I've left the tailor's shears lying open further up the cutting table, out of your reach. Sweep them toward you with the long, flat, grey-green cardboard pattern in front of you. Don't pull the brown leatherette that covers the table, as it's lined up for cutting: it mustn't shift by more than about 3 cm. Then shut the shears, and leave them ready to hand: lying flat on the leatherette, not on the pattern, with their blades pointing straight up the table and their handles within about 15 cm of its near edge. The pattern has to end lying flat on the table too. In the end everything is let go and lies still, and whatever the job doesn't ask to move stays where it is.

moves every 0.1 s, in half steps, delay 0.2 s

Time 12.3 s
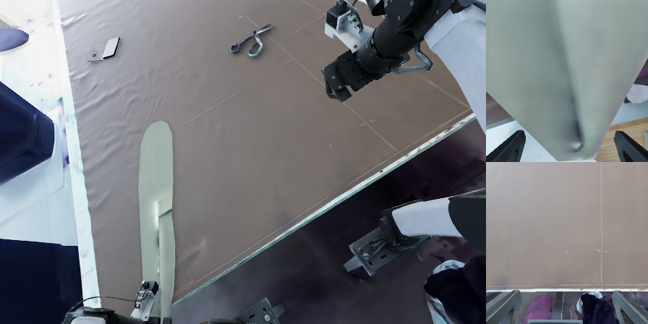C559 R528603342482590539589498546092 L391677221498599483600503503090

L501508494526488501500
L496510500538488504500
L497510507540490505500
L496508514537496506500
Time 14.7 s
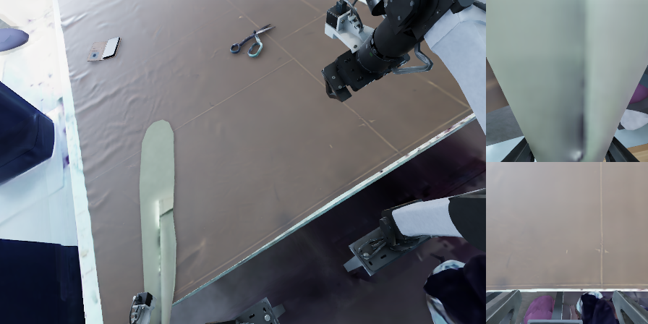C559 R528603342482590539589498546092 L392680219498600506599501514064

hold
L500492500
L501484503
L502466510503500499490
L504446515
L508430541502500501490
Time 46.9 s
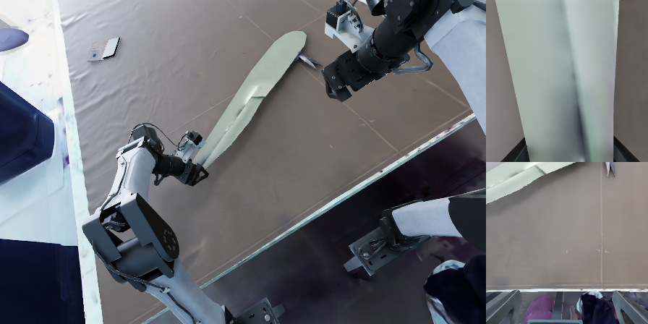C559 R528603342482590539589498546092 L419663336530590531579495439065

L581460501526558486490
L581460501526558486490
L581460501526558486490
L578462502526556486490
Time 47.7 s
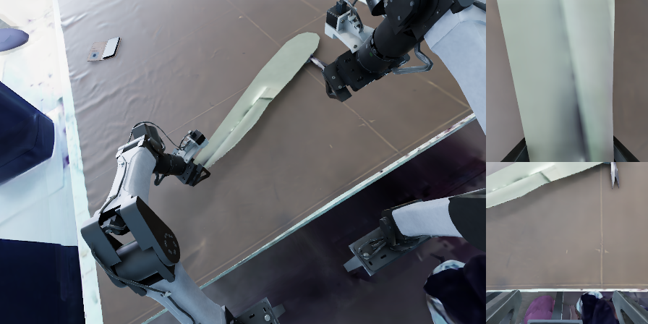C559 R528603342482590539589498546092 L424660336533589531573497432065

L521492503515526491490
L507496503512518497490
L498498504509510500490
L494502504506506501490
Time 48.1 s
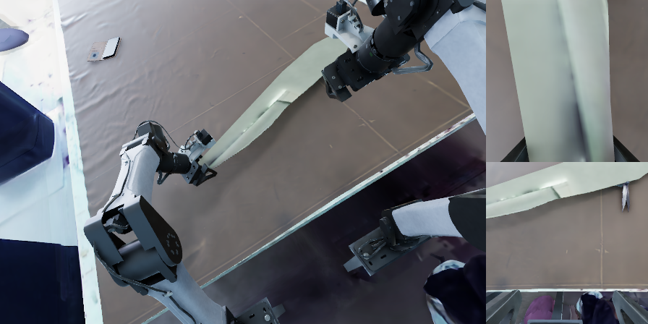C559 R528603342482590539589498546092 L430659336542585531563496422065

L492502503505504502490
L489502504
L488504503
L488502503
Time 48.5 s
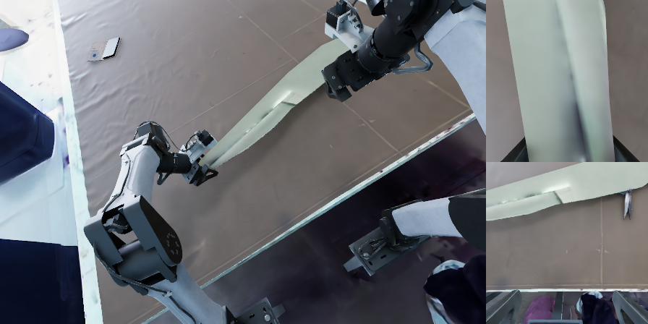C559 R528603342482590539589498546092 L431658336545584531559498420064

L488504503
L488504501
L488504501
L491504500
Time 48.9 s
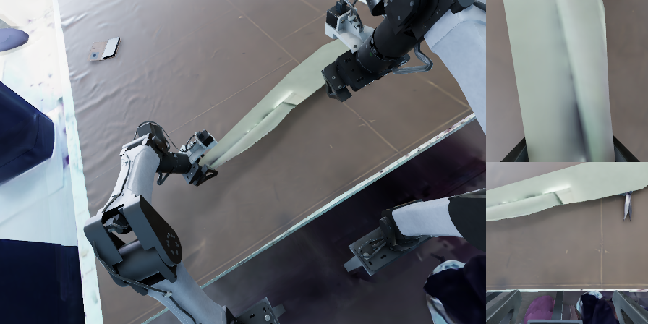C559 R528603342482590539589498546092 L431658336545583532559499419064

L491502500
L492502499
L496502494
L500502489497496503490
L513502475497494503490
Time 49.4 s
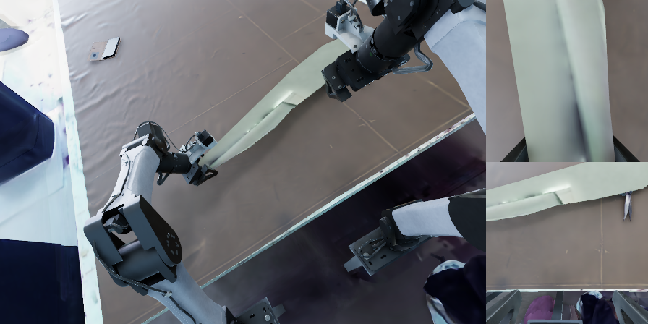C559 R528603342482590539589498546092 L431658336545583532558499419064

L525496463497494503490
L540494450497494503490
L552492449497496503490
L562494451498496505490
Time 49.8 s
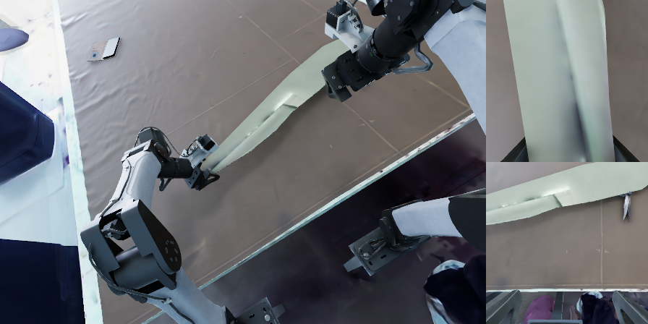C559 R528603342482590539589498546092 L433659332545583533560499420064

L569496454
L574498457500500504490
L577500456
L581502457500502504490
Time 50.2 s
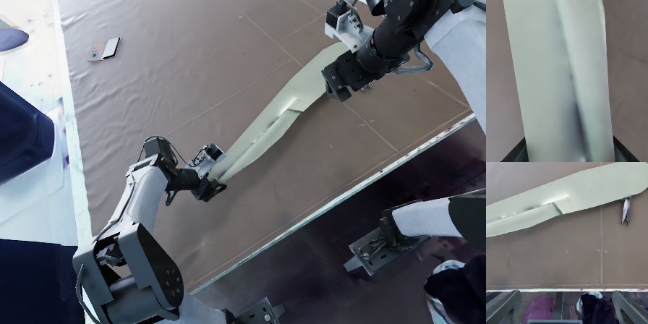C559 R528603342482590539589498546092 L440658323543583534564498423064

L582500458
L582500460501502503490
L581500462502500501490
L583500463
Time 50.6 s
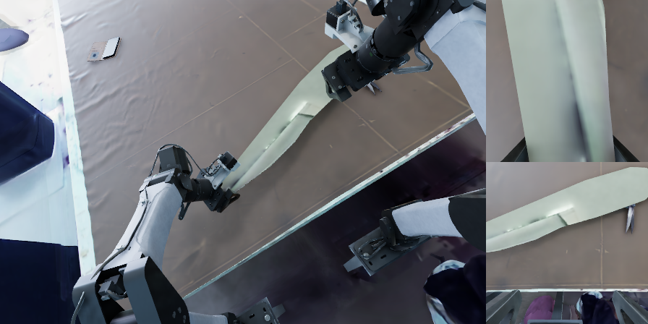C559 R528603342482590539589498546092 L450658315542584535565499424064

L585498466502500501490
L586496471503500499490
L589498472503498499490
L588498474
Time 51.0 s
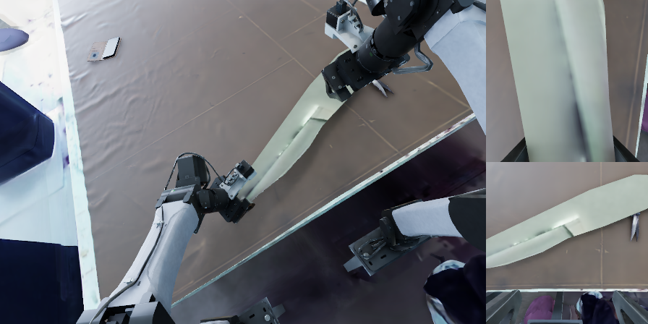C559 R528603342482590539589498546092 L460658307540585535567499426064

L590496475503498497490
L591496477503498497490
L592494480504496495490
L595492484506496496490
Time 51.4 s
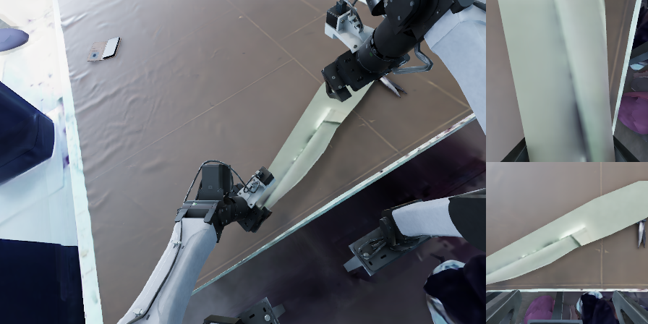C559 R528603342482590539589498546092 L471658300537586535569499428064

L596492486507496494490
L591490493509496495490
L587488497510496493490
L571486503510498492490
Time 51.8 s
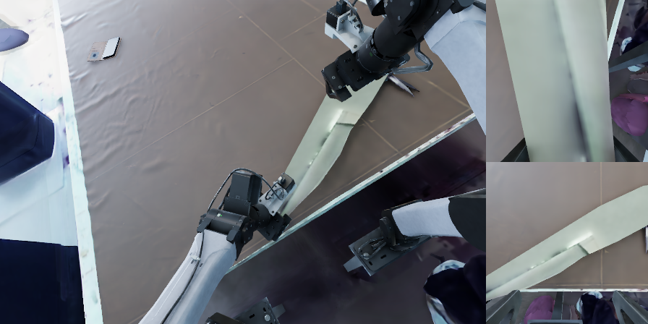C559 R528603342482590539589498546092 L482659295535587534572499430064

L559486509510500492490
L546484514511502490490
L540484518513502491490
L531484523513500491490
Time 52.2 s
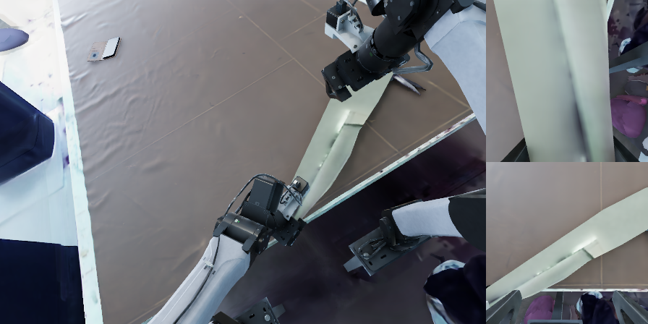C559 R528603342482590539589498546092 L488659292533588535573499432064

L526484529513498491490
L511482540513492491490
L497482551513486491490
L479482565512478492490
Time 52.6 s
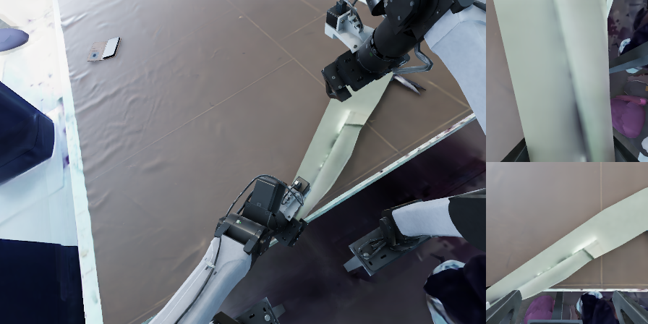C559 R528603342482590539589498546092 L489660292533588534574499432064

L465482578512470492490
L456486588514462493490
L448486597513454495490
L445492602514448498490
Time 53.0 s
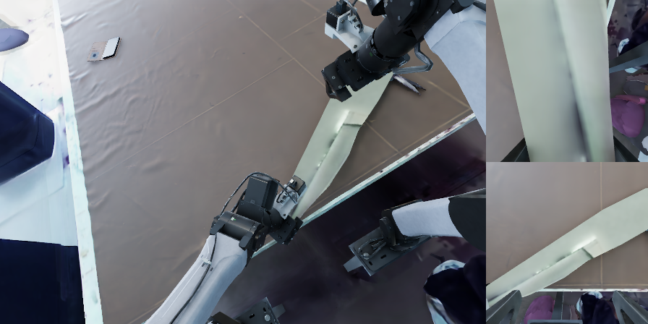C559 R528603342482590539589498546092 L487660293535587533573497431064

L443498606516442498490
L447510603515440500490
L449520598517442501490
L453530591517444501490
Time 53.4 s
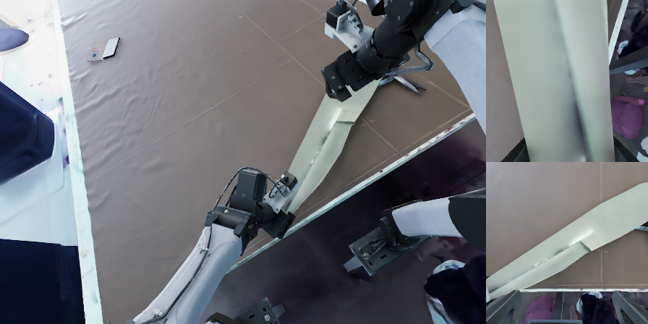C559 R528603342482590539589498546092 L483663297536587533574495433064

L454538582517444501490
L456538574514446502490
L455538572513446501490
L454528567512446503490
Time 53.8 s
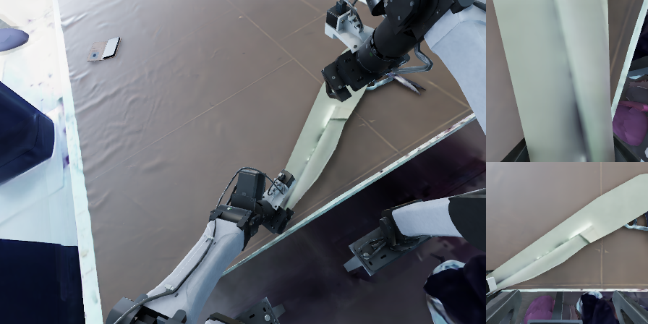C559 R528603342482590539589498546092 L482668301536586536576496435064

L452522562510446502490
L454512558509448504490
L452508557507448503490
L453506556507448503490
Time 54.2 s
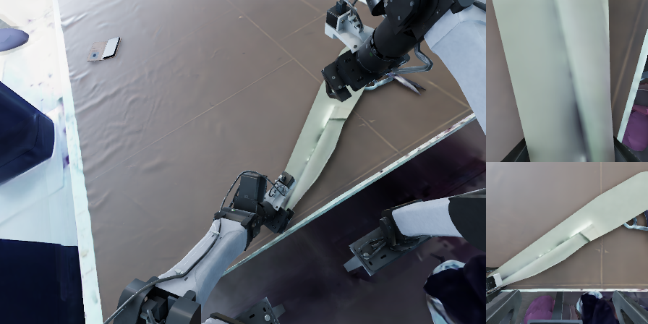C559 R528603342482590539589498546092 L482673303536585537576496435064

L453504556507448503490
L453504556507448503490
L453504556507448503490
L455500552507448503490
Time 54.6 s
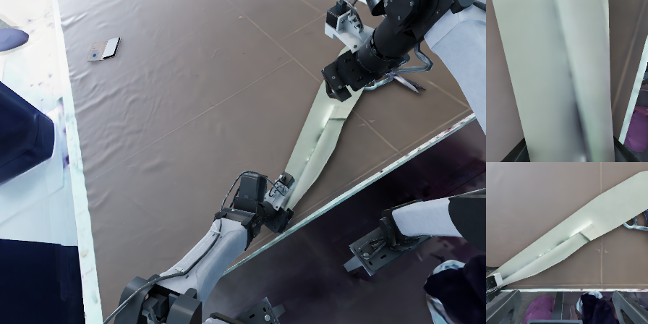C559 R528603342482590539589498546092 L482673303536585538576496435064

L460496545507452503490
L468492536505458502490
L481490529506468501490
L488490521503476497490
